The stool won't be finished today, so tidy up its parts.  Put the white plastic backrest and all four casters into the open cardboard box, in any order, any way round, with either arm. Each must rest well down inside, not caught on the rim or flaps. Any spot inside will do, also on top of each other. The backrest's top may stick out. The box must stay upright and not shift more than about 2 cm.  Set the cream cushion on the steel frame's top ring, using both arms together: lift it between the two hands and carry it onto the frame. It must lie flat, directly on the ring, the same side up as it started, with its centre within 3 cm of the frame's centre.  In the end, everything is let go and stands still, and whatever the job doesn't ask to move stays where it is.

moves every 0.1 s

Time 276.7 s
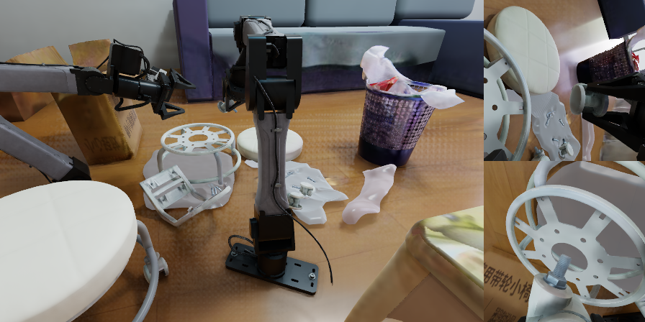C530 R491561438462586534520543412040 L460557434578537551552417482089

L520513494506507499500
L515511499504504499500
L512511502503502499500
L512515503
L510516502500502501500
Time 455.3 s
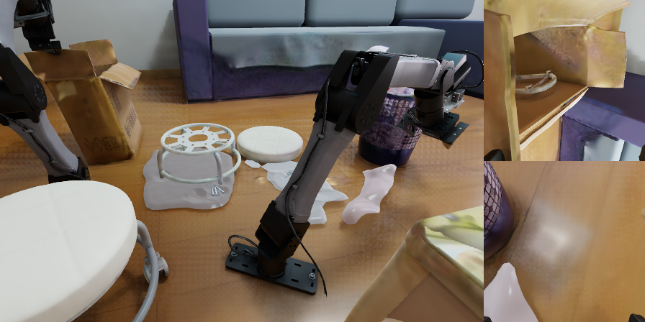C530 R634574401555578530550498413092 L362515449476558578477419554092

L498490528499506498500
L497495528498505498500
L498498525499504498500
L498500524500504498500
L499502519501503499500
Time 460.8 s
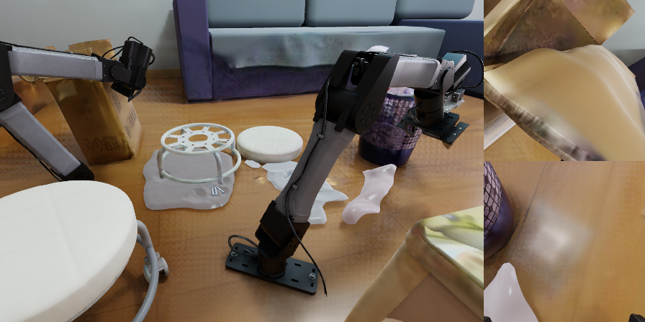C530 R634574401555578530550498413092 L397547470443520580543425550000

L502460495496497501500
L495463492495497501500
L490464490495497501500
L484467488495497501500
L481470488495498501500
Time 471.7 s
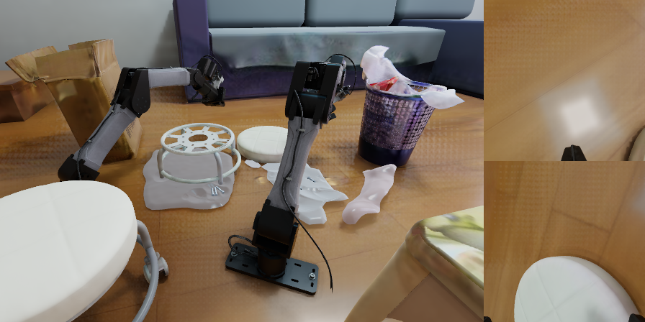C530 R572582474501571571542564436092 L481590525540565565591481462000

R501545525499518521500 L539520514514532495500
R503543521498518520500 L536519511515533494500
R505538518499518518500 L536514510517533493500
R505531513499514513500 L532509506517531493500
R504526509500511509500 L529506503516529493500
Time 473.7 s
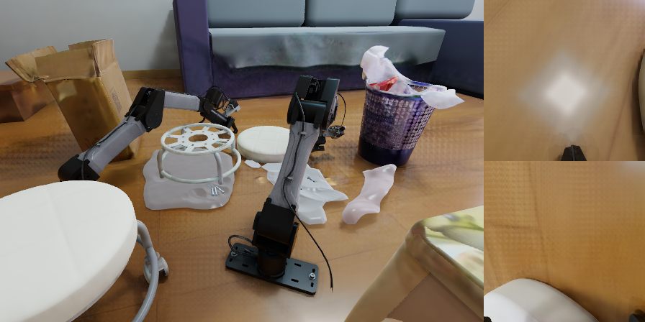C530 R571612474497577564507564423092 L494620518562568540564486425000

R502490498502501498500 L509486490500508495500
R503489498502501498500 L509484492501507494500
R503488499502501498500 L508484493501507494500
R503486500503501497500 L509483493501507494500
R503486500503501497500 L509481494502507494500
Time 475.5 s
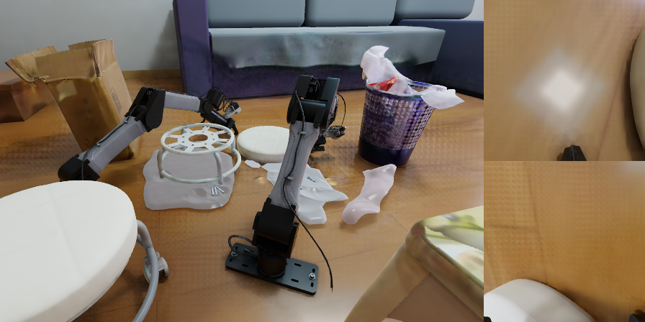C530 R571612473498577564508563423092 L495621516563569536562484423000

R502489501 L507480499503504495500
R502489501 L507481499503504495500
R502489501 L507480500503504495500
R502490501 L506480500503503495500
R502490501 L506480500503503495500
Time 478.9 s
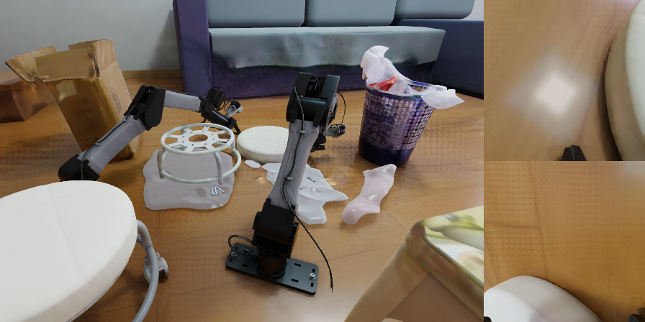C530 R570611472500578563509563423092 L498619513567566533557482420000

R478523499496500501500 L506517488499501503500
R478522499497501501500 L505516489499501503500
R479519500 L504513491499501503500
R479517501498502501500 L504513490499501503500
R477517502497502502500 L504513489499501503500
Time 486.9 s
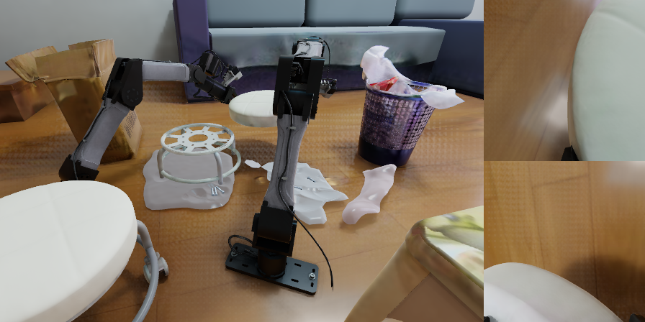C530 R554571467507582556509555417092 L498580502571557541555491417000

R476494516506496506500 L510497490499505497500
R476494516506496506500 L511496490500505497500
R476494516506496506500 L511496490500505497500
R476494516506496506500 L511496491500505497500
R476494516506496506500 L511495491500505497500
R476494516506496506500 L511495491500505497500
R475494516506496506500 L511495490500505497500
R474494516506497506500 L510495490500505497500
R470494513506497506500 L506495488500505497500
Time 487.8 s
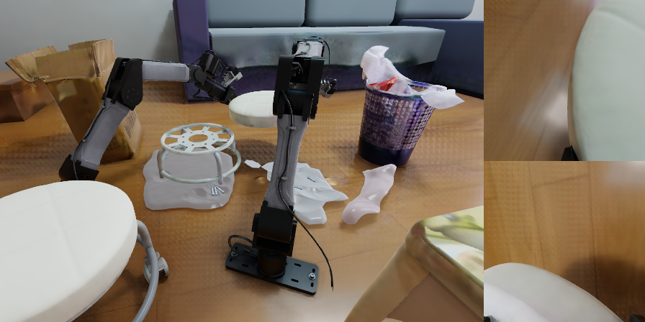C530 R554571467507583556509555417092 L498580502571558541555491417000

R467494511506497506500 L502495487500505497500
R459494507506497506500 L496493485500506497500
R454491506508498506500 L493490485501506496500
R451488506509498505500 L489488484502507496500
R450486506511499505500 L487487483502507495500
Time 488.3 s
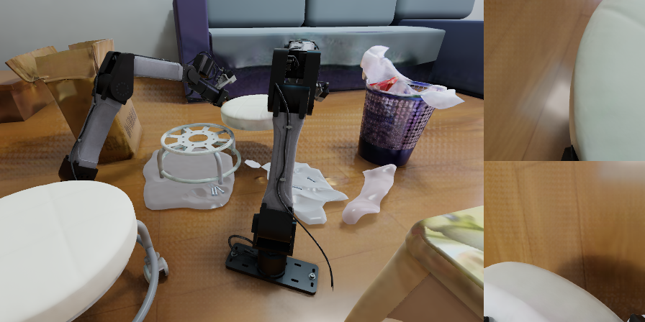C530 R547573462507585552509552415092 L491582498568562539556491418000

R452486507511499505500 L488486483503508494500
R453488506511500505500 L489487482503509494500
R453489507511500505500 L490488482502510494500
R454490506511501505500 L489490482502510494500
R453491506510501505500 L489491481501510494500
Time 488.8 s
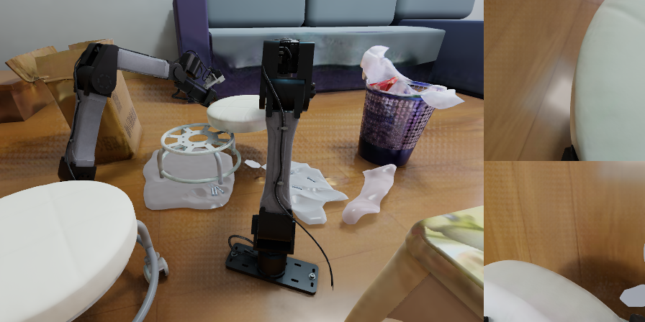C530 R534572456508584553509552415092 L479581493567564539556492418000

R454491506510501506500 L489492481501510494500
R454491507511501506500 L489492481501510494500
R454492506511501506500 L489492480501511494500
R454492506511501506500 L489493479501511494500
R454492506511501506500 L488494479500511494500
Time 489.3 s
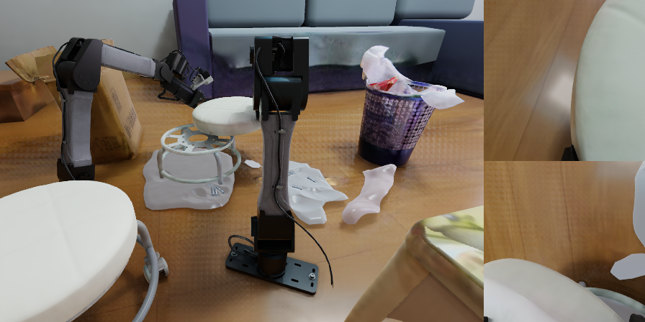C530 R520573449510585552508552415092 L467581487566565538554493416000

R455493507511502506500 L488496479500511494500
R456493507511502506500 L488497479499511494500
R456493507511502507500 L488498478498511495500
R456493507511503507500 L487499477498511495500
R456493507511503507500 L486501476497510495500
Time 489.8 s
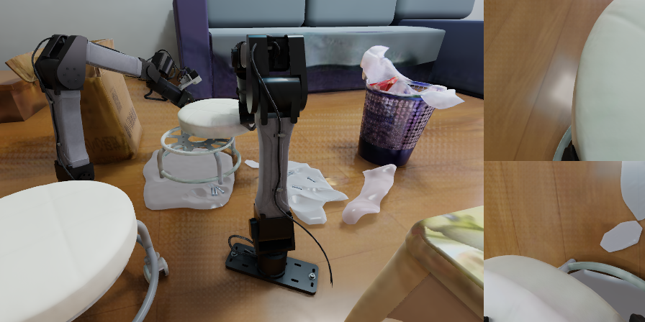C530 R509574443511585552508552415092 L457579484567564538552496415000

R456493507511503507500 L484504474495510496500
R457494507511504507500 L484506473494511496500
R457495506511504507500 L484508471493511497500
R459495506511504507500 L484511470492511497500
R462495507511504507500 L486512470491510497500
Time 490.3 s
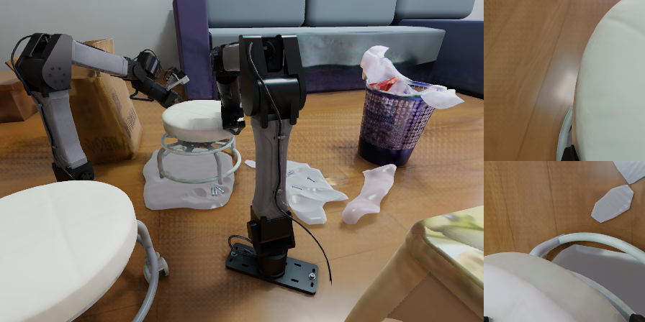C530 R495575437512584553508552415092 L445578480567563539550500414000

R468493510511505507500 L491512472490510497500
R472492512511505508500 L494512473490510497500
R475492513511505508500 L497513474489509496500
R476492514510504507500 L498514473488509496500
R478491515511504507500 L498514474488508496500
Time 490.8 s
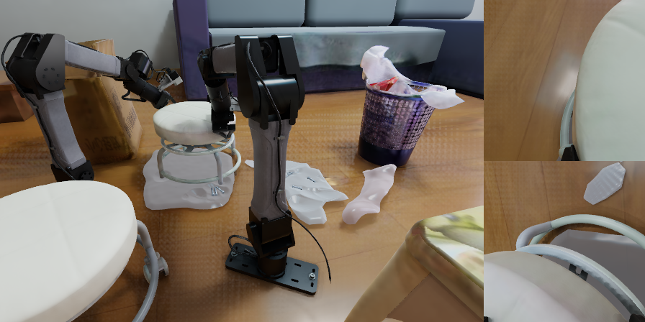C530 R488576433512584552507552415092 L440578477567563539548502413000

R480491517511504507500 L500513475488508496500
R480491517511504507500 L500514476487508496500
R480491517511504507500 L500514476487508495500
R480491517511504507500 L500514475487507495500
R482491518511504508500 L501514476487507495500
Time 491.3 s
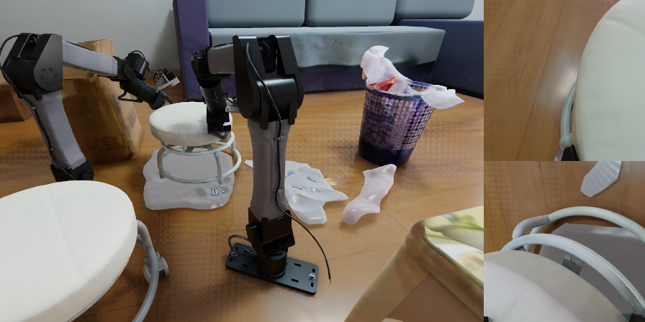C530 R486576432513584552507552415092 L438578476567563538547503412000

R484491519511504508500 L503513477487507496500
R485491520511504508500 L505513478487507495500
R486490521511504507500 L505513478486506495500
R486490521511504507500 L505513479486506495500
R486490522511503507500 L505513479486506495500
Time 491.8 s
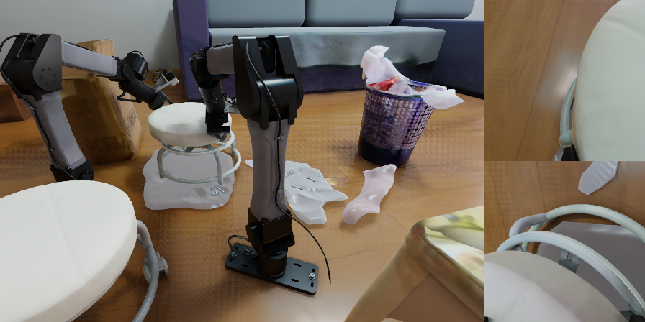C530 R485577431513584552506552415092 L437579475567564538546503412000

R486490522511503507500 L505513479486506495500
R487489522511503507500 L505513479486506495500
R486489522511503507500 L505513479486506495500
R486489522511503507500 L505513479487506495500
R487489523512503507500 L506513480487506495500
R487489523512503507500 L506514480487506495500
R489489524512503507500 L508516481487506495500
R491489525512503507500 L510518482487506495500
R493489525512503507500 L512519483487506495500
R496488527512503508500 L515521484487506495500
R498488528512503508500 L517522485487506495500
R497487528512502508500 L519524487487506495500
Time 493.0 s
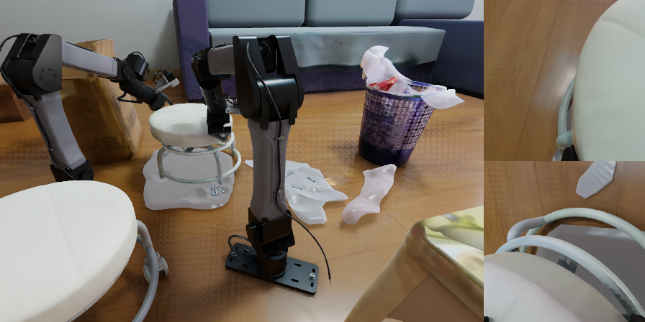C530 R486577431513585551506551414092 L438579475568563537546503411000

R495488528512502508500 L518526487487505496500
R493489528512502508500 L517530488486505496500
R491492527512502508500 L514533488485504497500
R489494527512501508500 L512535488485504497500
R487495527513501508500 L511535487485504497500
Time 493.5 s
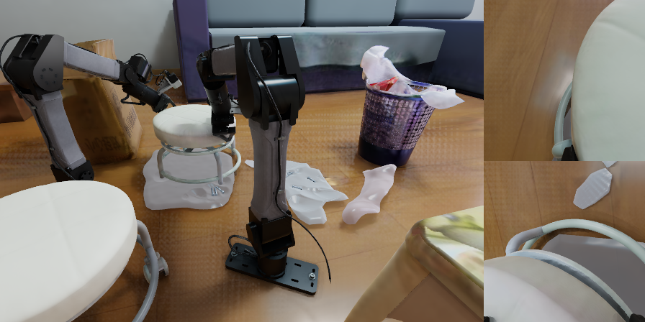C530 R490578431515585550505550414092 L441581475569562537545503411000

R486495528513501508500 L510534488486504497500
R486494528514501509500 L510533489486504497500
R486494529514501509500 L510532489487504497500
R486494529514501509500 L509533489487504497500
R486493528514501509500 L509533489487504497500
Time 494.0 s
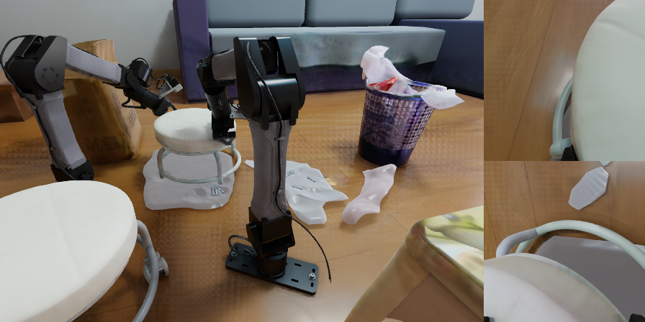C530 R490582431515585550505550413092 L441584475569562536545503411000

R486493528514501509500 L509532489487504497500
R486492528514501509500 L509531489487504497500
R486492528513501508500 L509530488486504497500
R487492528513501508500 L509529487486504497500
R487492528512501508500 L509529487486504498500
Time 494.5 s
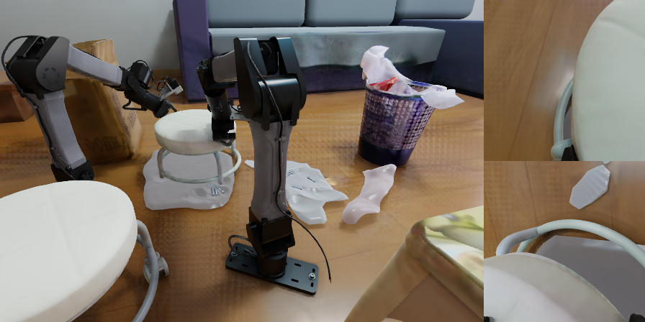C530 R490582431515585551505551414092 L441585475569562537545503411000

R487492528512501508500 L509528487486504498500
R487492528512501508500 L509528487486504498500
R487492528512501508500 L509528487486504498500
R487492528512501508500 L509528487486504498500
R487492528512501508500 L508527487486504498500
R487492528512501508500 L508527486486504498500
R487492528512501508500 L509528486486504498500
R487492528512501508500 L509528486486504498500
R487492528512501508500 L508529486486504498500
R487493528512501508500 L508531486485504498500
R487493528512501508500 L508533486485504498500
R487494528512501508500 L508535486485504498500
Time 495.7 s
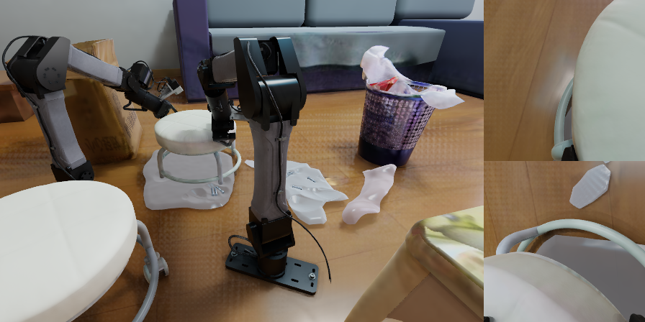C530 R489582431515585551505551414092 L441586475569562537545503411000

R487494527512502508500 L508537486485504498500
R488495527512502508500 L508537486485504498500
R488496526512502508500 L507537486485504498500
R491496523512502507500 L505534487485503498500
R494496521511502507500 L503533489485503498500
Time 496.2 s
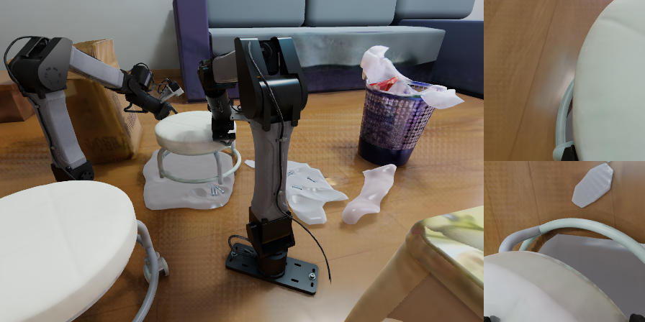C530 R489582431514584553505553415092 L441587476570561538545504411000

R497496517511502507500 L500530492484502498500
R500497514510501507500 L497528494484502498500
R502497510509501506500 L494526497484502498500
R505498507507501505500 L492523500485501499500
R507498503505501503500 L489521503486499500500
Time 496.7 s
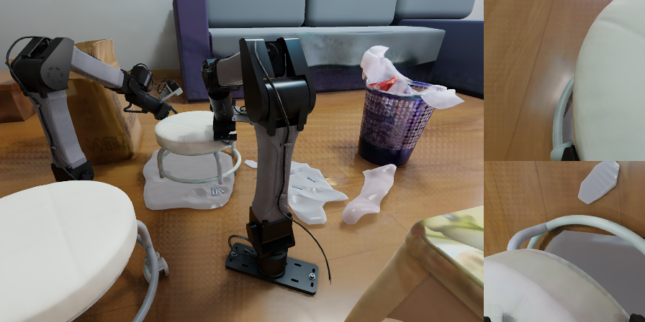C530 R490581431509581558502558419092 L441587476572561534543501410000

R510500501504501502500 L486519506487498500500
R512500498 L484515509488495500500
R515502495 L483513510488493501500
R518502493497500497500 L481511511487490502500
R520503491496500496500 L477508514487486502500
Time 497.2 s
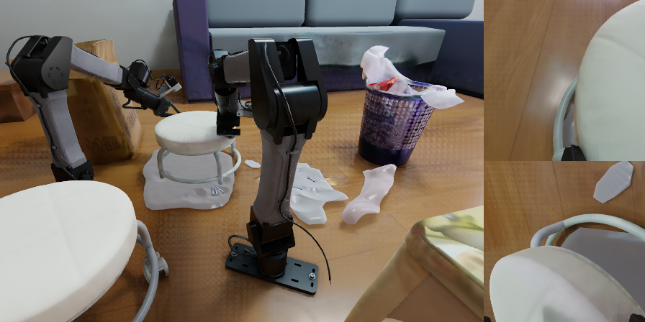C530 R493575430506576564498565424092 L441584477574559533542499409000

R521502490494500496500 L475503515488483503500
R522500488493500496500 L473500515488481503500
R524493490493500495500 L473492515490479504500
R525484494493500496500 L473488515490477504500
R525476497494500496500 L473486514490475505500
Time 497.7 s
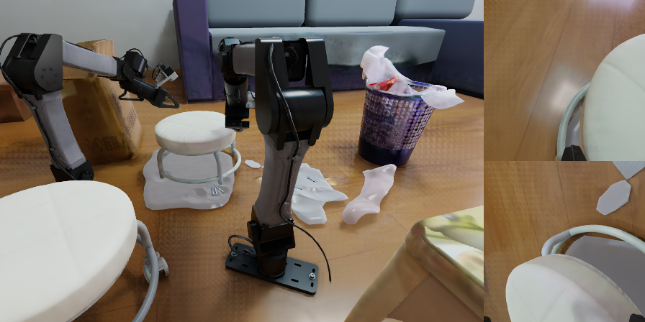C530 R500566428506576565498565424092 L439573478571557541553495415000

R525474497494500496500 L474487513489474505500
R525478495492499496500 L473487514489474505500
R525481495491499496500 L475488513489474505500
R524487496490499496500 L476492513489475505500
R521494498489499495500 L476495512489476506500
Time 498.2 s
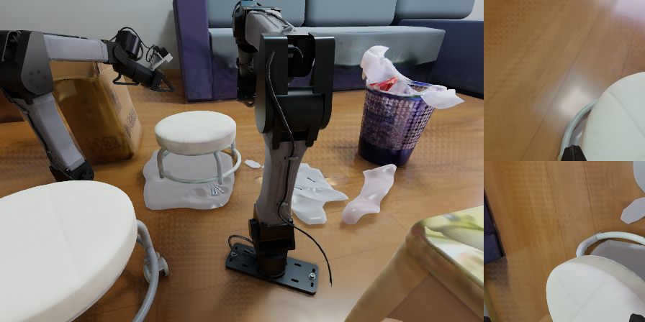C530 R508547427507572569497569428092 L437559479564557552567493426000

R514508500488498495500 L476504513489479506500
R510518501487498496500 L477511513490482506500
R507524501488499496500 L477519513490484506500
R506523503489500497500 L479521513491486506500
R505522504490500497500 L480519514492488505500
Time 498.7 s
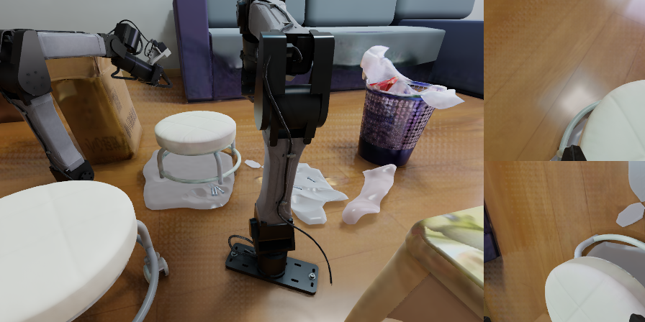C530 R510544426506574566499567425092 L436556478559559555572492431000

R505521506491500497500 L481518514493489505500
R505520506492500497500 L481517514493489505500
R506520506492501497500 L481517514493489505500
R506520506492501497500 L481517514494489505500
R506520506492501497500 L482517515494489505500
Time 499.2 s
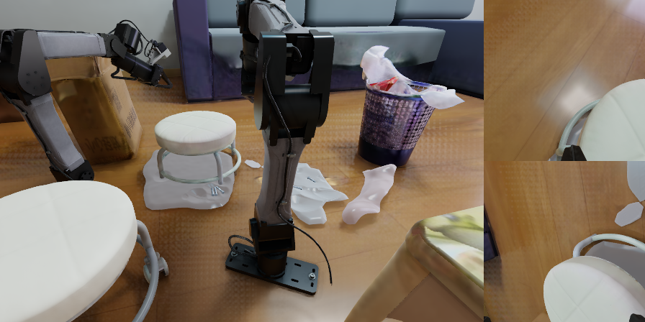C530 R510544426506575566499566425092 L435556478559559555573491432000

R506520506492501497500 L482517515494489505500
R506520506492501497500 L482516515494489505500
R506520506492501497500 L482517515494489505500
R505517505493501498500 L482517515494490505500
R504510502496501498500 L482516514494490505500
R503503500 L482516514494490505500
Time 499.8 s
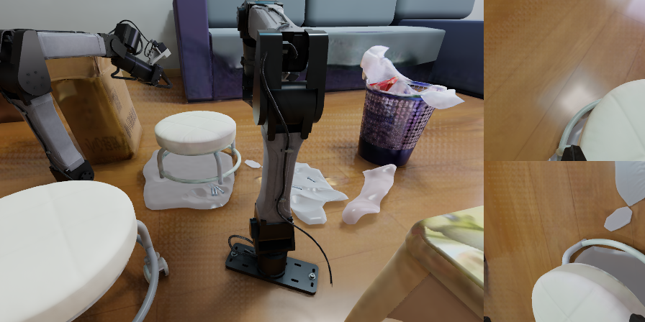C530 R511549427508579561500561421092 L435556478559559555573491432000

R502499500 L482517514494490505500
R502499500 L482516515494490505500
R502499500 L482516515494490505500
R502499500 L482516515494490505500
R502499500 L482517514494490505500
R502499500 L482518514494490505500
R502500500 L485518513494491504500
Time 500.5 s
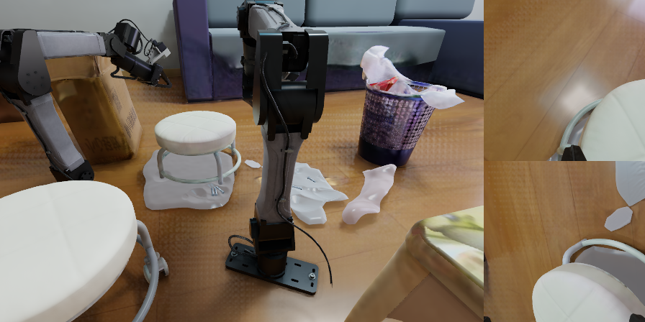C530 R511549427507579561500561421092 L435556478558560556574491433000

R502500500 L486517513494491504500
R502500500 L486517513494492504500
R502501500 L486517513495492504500
R502501500 L486517513495492504500
R502501500 L486517513495492504500
R502501500 L486517513495492504500
R502501500 L486517513495492504500
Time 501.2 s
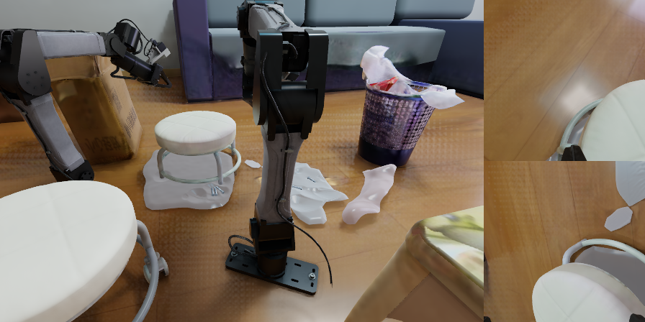C530 R511549427507579561500561421092 L435556478557560556574491433000

R502501500 L487517513495492504500
L488517512495493504500
L491515509495495503500
L493510506497496502500
L494509506497497502500
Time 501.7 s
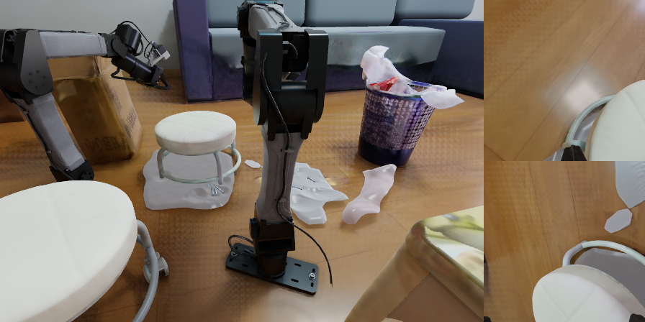C530 R511549427509579561500561421092 L433558480553563557577492437000

L494508506497497501500
L494508506497497501500
L495508506498497501500
L495508506498498501500
L495508506498498501500
L495508506498498501500
L495508506498498501500
L496508505498498501500
L497508505498498501500
L498506503
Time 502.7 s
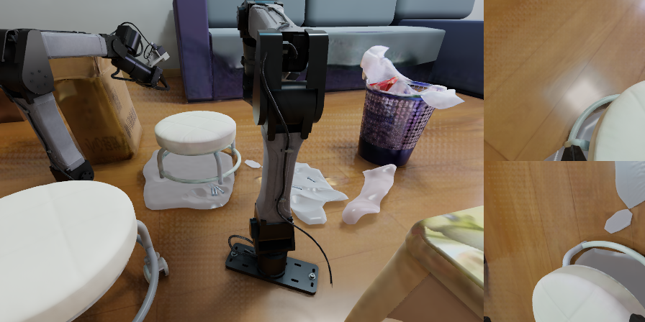C530 R512549427509579561500561421092 L432559481552564557578491438000

L498504503
L498504502
L499504502
L498504502
L498504502
L498504502
L499504502
L499504502
L499504502
L499504502
L499504502
L499503502
L499503501
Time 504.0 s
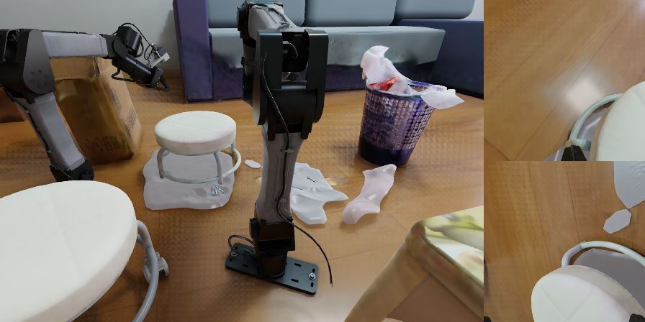C530 R512549427509579560500561421092 L432560481552564557578491439000

hold
hold
hold
hold
hold
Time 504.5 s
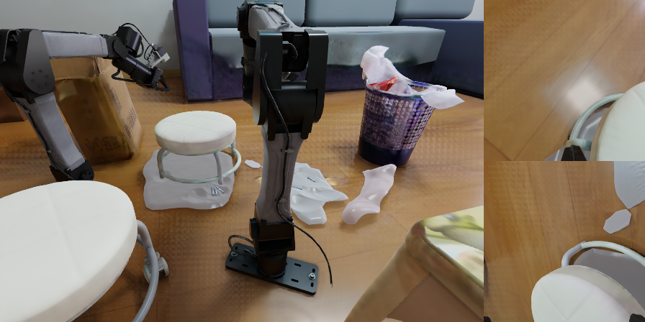C530 R512549427509579560500561421092 L432560481551564557579491439000

hold
hold
hold
hold
hold
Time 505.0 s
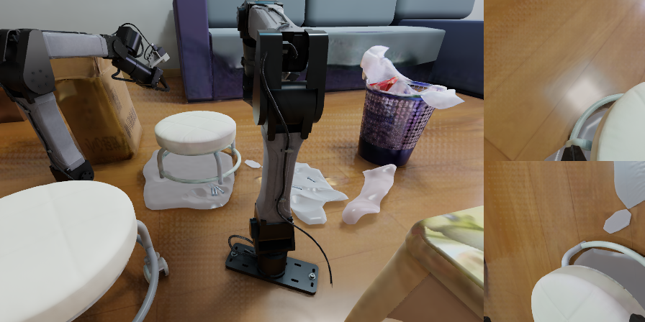C530 R512549427509579560500561421092 L431560481551564557579491439000

hold
hold
hold
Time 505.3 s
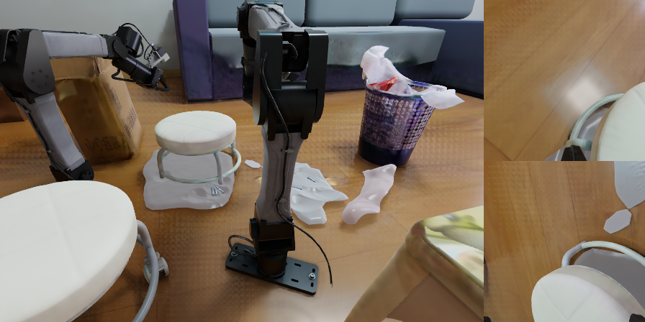C530 R512549427509579561500561421092 L431560481551564557579491439000

hold
hold
hold
hold
hold
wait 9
done
